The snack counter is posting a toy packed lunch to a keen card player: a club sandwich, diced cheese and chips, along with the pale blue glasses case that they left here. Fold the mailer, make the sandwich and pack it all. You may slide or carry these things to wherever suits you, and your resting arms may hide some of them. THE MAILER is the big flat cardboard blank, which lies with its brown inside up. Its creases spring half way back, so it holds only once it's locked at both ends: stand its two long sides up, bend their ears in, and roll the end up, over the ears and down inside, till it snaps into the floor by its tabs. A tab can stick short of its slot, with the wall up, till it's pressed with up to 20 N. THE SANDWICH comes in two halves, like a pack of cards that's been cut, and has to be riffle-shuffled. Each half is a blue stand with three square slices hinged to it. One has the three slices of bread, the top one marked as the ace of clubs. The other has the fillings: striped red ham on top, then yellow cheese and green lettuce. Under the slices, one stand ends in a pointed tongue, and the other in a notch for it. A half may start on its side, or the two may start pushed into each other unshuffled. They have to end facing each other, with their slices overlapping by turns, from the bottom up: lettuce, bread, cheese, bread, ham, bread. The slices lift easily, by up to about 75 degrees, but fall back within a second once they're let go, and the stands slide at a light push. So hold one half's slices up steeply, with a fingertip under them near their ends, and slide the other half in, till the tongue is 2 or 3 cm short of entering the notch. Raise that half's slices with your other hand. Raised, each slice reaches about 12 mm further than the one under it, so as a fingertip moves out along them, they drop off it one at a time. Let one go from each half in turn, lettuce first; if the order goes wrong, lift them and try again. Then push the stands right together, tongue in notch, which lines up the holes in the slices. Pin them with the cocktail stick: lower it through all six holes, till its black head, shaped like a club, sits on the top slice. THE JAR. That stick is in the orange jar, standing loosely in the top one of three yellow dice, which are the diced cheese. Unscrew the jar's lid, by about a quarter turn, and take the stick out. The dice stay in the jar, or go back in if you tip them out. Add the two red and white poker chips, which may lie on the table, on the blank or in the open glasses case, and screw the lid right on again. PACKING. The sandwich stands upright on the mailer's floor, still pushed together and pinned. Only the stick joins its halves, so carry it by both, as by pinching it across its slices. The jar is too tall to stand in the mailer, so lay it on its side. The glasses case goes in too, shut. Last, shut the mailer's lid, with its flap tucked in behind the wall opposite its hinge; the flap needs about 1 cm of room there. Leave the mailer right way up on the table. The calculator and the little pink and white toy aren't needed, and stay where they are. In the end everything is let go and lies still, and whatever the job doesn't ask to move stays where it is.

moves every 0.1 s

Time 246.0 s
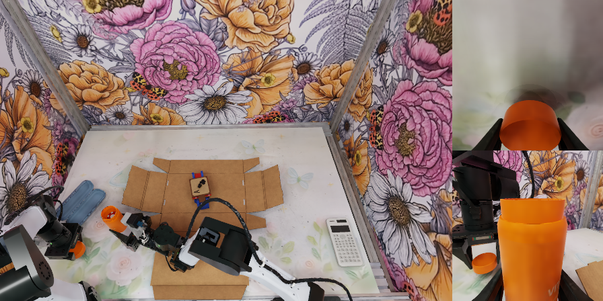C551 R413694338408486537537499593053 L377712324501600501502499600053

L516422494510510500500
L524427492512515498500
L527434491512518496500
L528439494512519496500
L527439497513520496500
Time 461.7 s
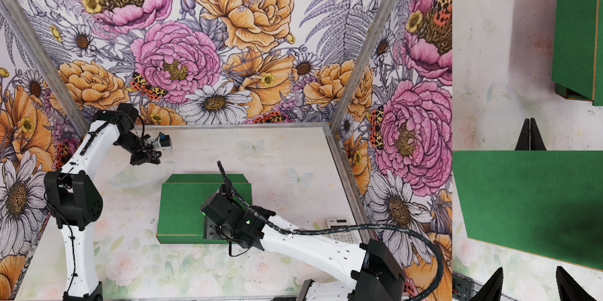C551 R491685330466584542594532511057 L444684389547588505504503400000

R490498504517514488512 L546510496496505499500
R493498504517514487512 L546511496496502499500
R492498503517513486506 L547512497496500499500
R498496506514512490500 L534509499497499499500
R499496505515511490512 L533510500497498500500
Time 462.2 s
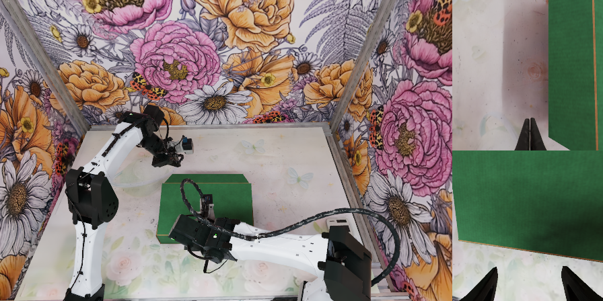C551 R484688327482584552598516509070 L461688388548588500499501400000

R497495503516511489512 L535511499496498500500
R489497499517509487507 L542513499496498500500
R495496501514508490500 L534512498496499501500
R493500502515509492509 L521509496497499501500
R487501501516509492509 L506505498498498501500
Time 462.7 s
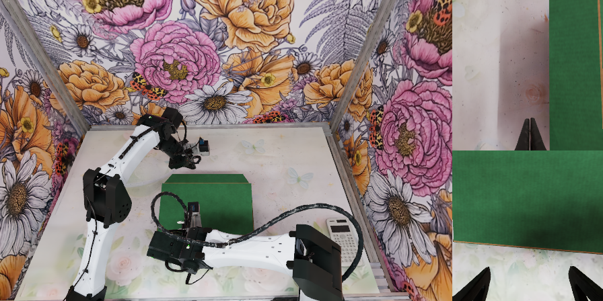C551 R478690324493581558600504506083 L473690388549587498499498400000

R481512501515508495508 L498503499
R485520501513506497500 L497503499
R498514506511506499500 L497503499
R503510510511506501500 L497503498
R507510509511505500500 L497503498
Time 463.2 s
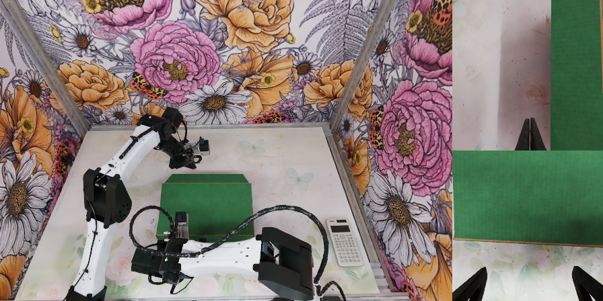C551 R470698322498579562600500503091 L473690388549587499500498400000

R511514509510504498500 L497503498
R513516508509504496500 L497503498
R512512508509503496500 L497503498
R511508509509503497500 L497503498
R511504509509503497500 L497502499
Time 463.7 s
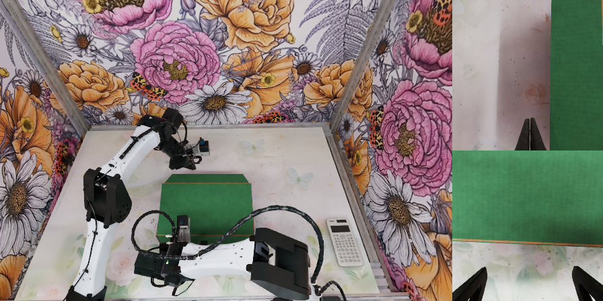C551 R471703322499579562600499503091 L473691388548588498501497400000

R511502508509503497500 L498500499
R509502506508503498500 L498500500
R509504503506502498500
R508506502504502498500 L498499501
R508507500502502498500 L498499501
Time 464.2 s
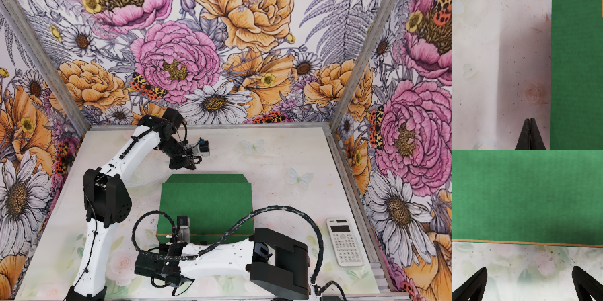C551 R470704322498579562600500503091 L473691388548588498501497400000

R508506500502502498500
R509505501503502498500
R509504502504503498500
R510504503505503498500
R510504503505503498500
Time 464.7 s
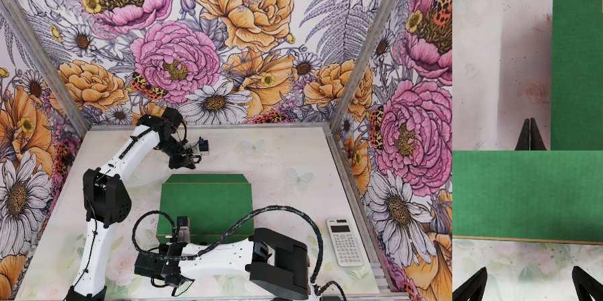C551 R470705322498580560600500503091 L472691389548588499501498400000

R510504503505503498500
R510504503505503498500 L500502500
R510504503505503497500 L500503500
R511504503505503497500 L500503500
R511504503505503497500 L500503500
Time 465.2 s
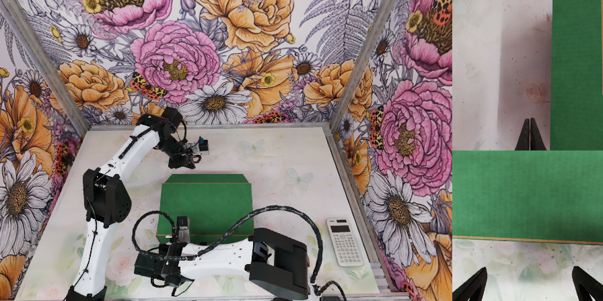C551 R470705322498580560600501503091 L472690388548588499501498400000

R510503503505503498500 L500503500
R510503503505503498500 L500503500
R510503503505503498500 L500503500
R511508508505503498500 L499509497501500506500
R512513512505504498500 L498514494501500512500
R511511512505503498500 L499518488500501514500
R508506510505503498500 L503518483499501514500
R506502508505502498500 L505515475495502511500
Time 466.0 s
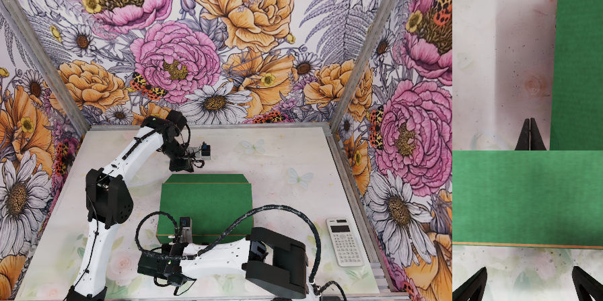C551 R471708323499580560600500502091 L471695387537593499502498400000

R506500506505502498500 L505509473493502508500
R506500506505502498500 L503501471490501504500
R506499506505501498500 L503499467487501502500
R506499506505501498500 L503499461484501501500
R506499506505502498500 L504498457482501499500
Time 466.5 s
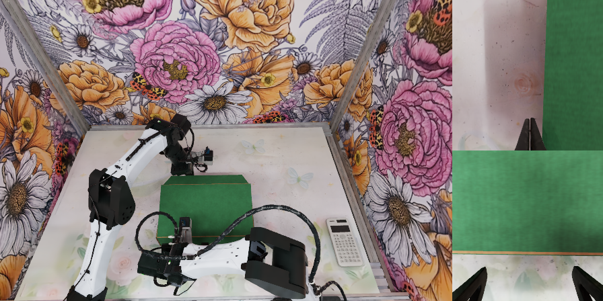C551 R471708323499580560600500502091 L471697383532594494502493400000

R507499506505502498500 L506498461484501498500
R507499506505501498500 L507498460483501497500
R507499506505502498500 L507496461483501497500
R507499506505502498500 L508494461484501496500
R508499506505501497500 L508494462484501496500
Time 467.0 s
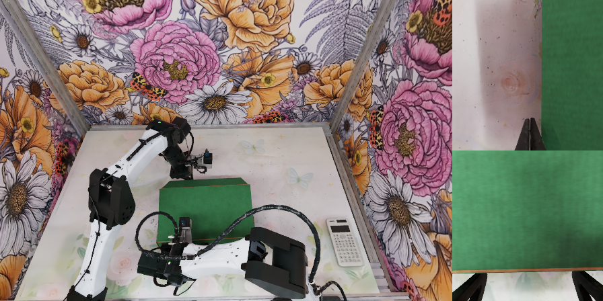C551 R471708323498580560600501502091 L470698379532594488503486401000

R508499506505501497500 L508494462484501496500
R508499506505502497500 L509492462484501495500
R508499506505502497500 L509493462484501495500
R508499506505502497500 L509493465486501495500
R508499506505502497500 L509491469488501495500
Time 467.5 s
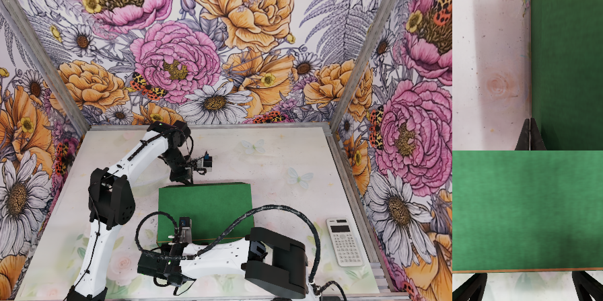C551 R471708323498580560600501502091 L471699375534592480503478402000

R508499506505502497500 L509489472490501496500
R508499506505501497500 L509488474491501496500
R508499505504501497500 L508488474491501496500
R507499505504501497500 L508488474491501496500
R506498505504501498500 L508488474491501496500
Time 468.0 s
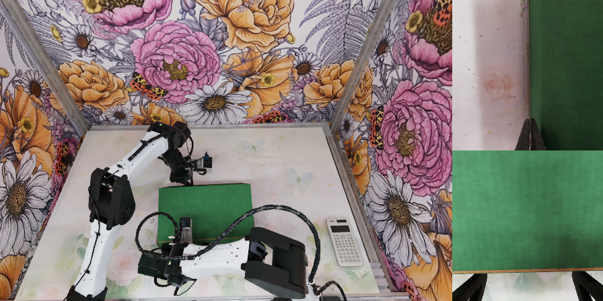C551 R471709323499579561600500502091 L471700374534592479503477403000

R506498505504501498500 L508487474491501496500
R506498505504501498500 L508487475491501496500
R506498505504501498500 L508487478493501496500
R506498505504501498500 L508487481494501497500
R505498505504501499500 L507487482495501497500
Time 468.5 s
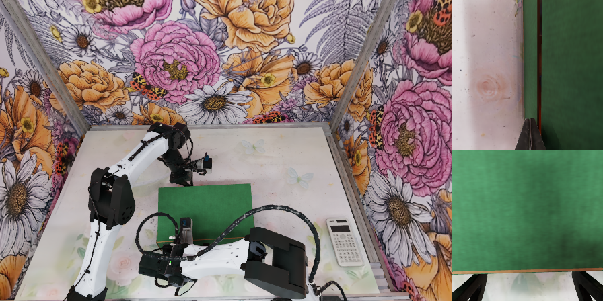C551 R472709323500579561600499502091 L471700372535590476503473404000

R503497505503501499500 L507487482495501497500
R502497504 L507487483496501497500
R500496504 L507487483496502497500
R500496504 L507487483496502497500
R500496504 L507487483496502497500
R500496504 L507487484496501497500
R500496504 L507487484496501497500
R500496504 L507487483496501497500
R500496504 L507487484496502497500
R500496504 L507487484496502497500
R500497504 L507487484496502497500
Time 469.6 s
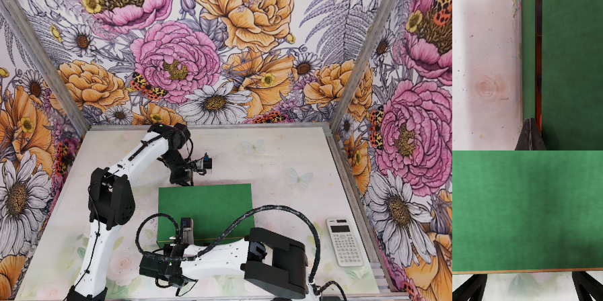C551 R473709323501578562600498502091 L471700372536590475503472404000

R499497503 L507487484496501498500
R499497503 L506487484497501498500
R499497503 L506487485497502498500
R499498502 L506488485497502498500
R499498502 L506487485497502498500
R499498502 L506487485497501498500
R499498502 L506488485497501498500
R499498502 L506488485497502498500
R499498502 L506488485497502498500
R499498502 L506487485497502498500
R499498502 L506488485497502498500
R499498502 L503487485497502498500
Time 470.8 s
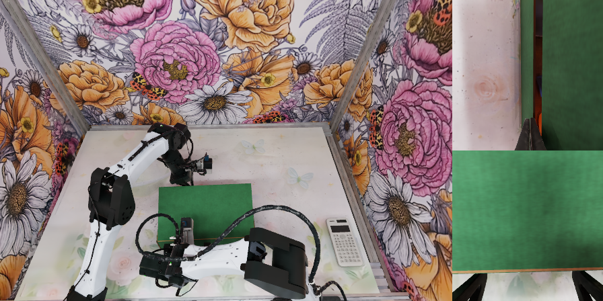C551 R473709324501578563600497502091 L471700372536590475503472404000

R498498502 L500488485497501498500
R498498502 L500488485497501498500
R498498502 L501488485497501498500
R498498501 L501488488498501498500
R498498501 L501488489498501498500
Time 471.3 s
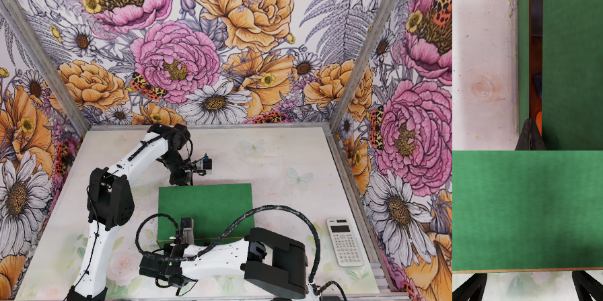C551 R473709324501578563600497501091 L471699371536590474503471404000

R498498501 L501488489498501498500
R498499501 L501488489498502498500
R498498501 L501488489498501498500
R498499501 L501488489498501498500
R498499501 L501488489498501498500
R498499501 L501488489498502498500
R498499501 L501488489498501498500
R498499501 L501489489498501498500
R498499501 L501491490497501499500
R498499501 L501493490497501499500
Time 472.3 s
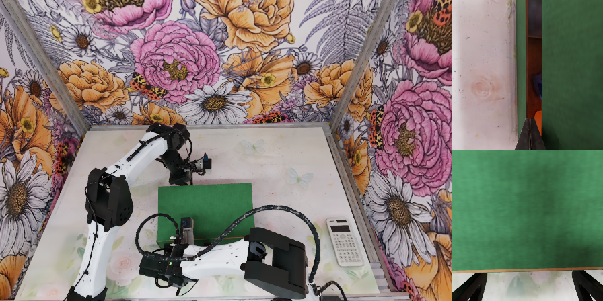C551 R473709324501578563600497501091 L471698370537589475502472404000

R498499501 L501494491497501499500
R498499501 L501494491497501499500
R498499501 L501494491497501499500
L501494491497501499500
L501494491
L501494492
L501495494
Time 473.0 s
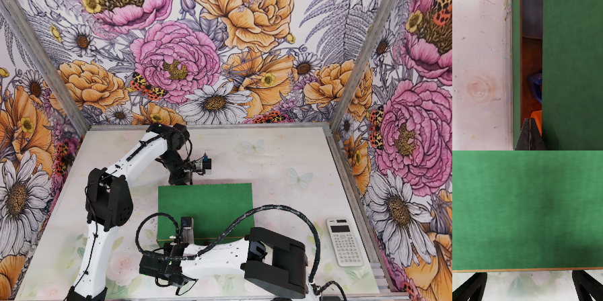C551 R473708324501577563600497501091 L471698369537589472502469405000

L501496495
L501496497
L501496497
L501497498
L501497498
L501497498
L501497498
L500497498
L501497498
L501497498
L501497498
L500497498
R504476499499500498493 L501497498
R510452497499500496493 L501497498
R506438499499497498486 L501498498
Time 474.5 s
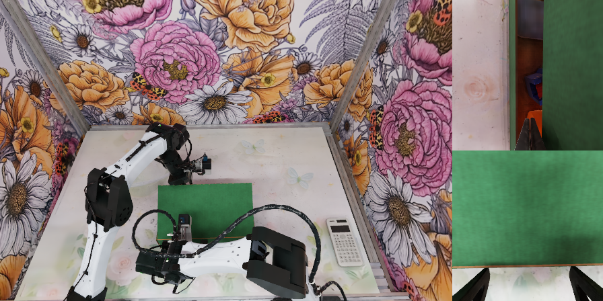C551 R472702325501577564600498500083 L471697368538588471502468405000

R505432500500494500486 L501498499
R507450501499487497486
R509474496498478491486
R513495492496472484486
R513503492496469482486
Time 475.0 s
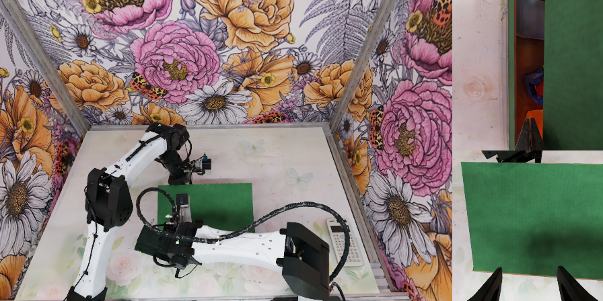C551 R473683332493572569600500510056 L471697368537588471502468405000

R512505491495467482486
R509505489494465483486
R507505488493464483486
R504506487493463484486
R503508486492462484486
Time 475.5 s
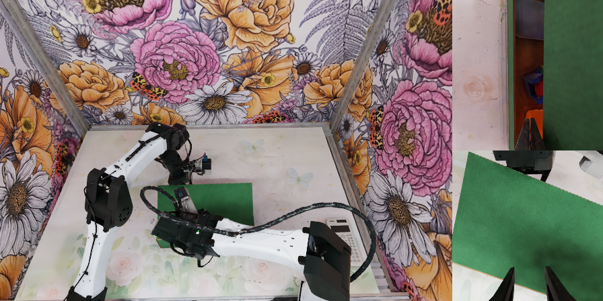C551 R478680336487572568591482536030 L471696368537588471501468405000

R503509485492462484486
R502508485492462485486
R502507484493461486487
R502506484493461486490
R501505483493460487493
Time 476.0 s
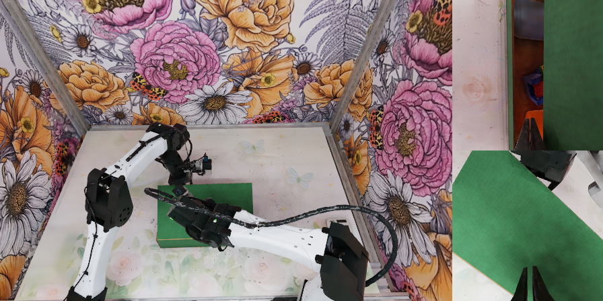C551 R482679340482575563574469559006 L472696367537588471501468405000

R500505483493460487495
R500506482493460487500
R500506481493460487500
R500506480493460487500
R500504480493460488500
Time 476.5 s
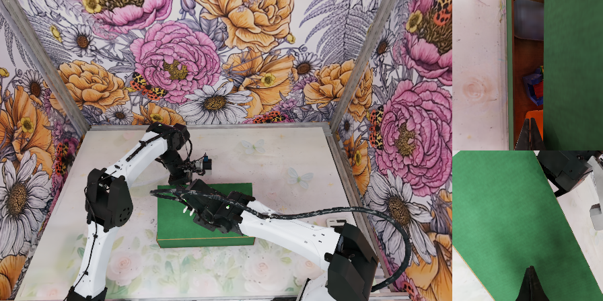C551 R486678345476580555544458580000 L472696367537588471501469405000

R500500480494460489500
R498497484495461491500
R495494487496462493500
R492499490496469496500
R489505490495475498500
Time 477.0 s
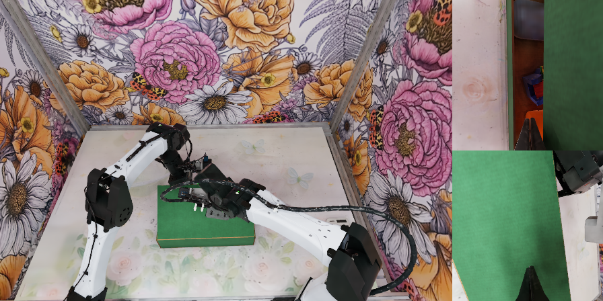C551 R491677349474583550516453587000 L472696367537588471501469405000

R486511488494480500500
R484512488493483501500
R483512489493485502500
R483510489494486503500
R482507487494487504500
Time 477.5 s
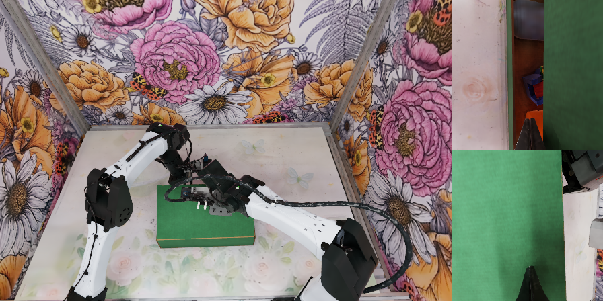C551 R492679353475584548509453588000 L472696367537588471501469405000

R484506483494488503500
R487508481493489501500
R490509480493489500500
R489509480492489500500
R489508479492489501500
R489508479492489501500
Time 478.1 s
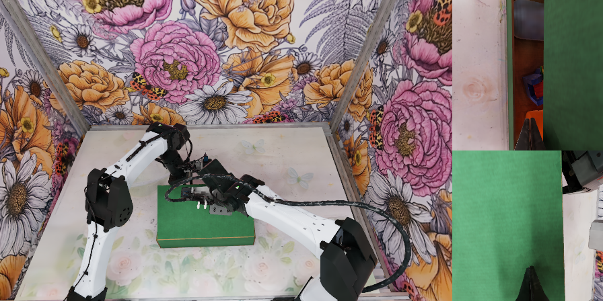C551 R492680353475584548508452588000 L472696367537588471501469405000

R489507480492489501500
R489507480492489501500
R489507480492489501500
R488507479493490501500
R488507479493490502500
R488507480493490502500
R488507480492490502500
R488507479492489502500
R488507479493489502500
R487507479493489502500
R500500500500500500500
hold
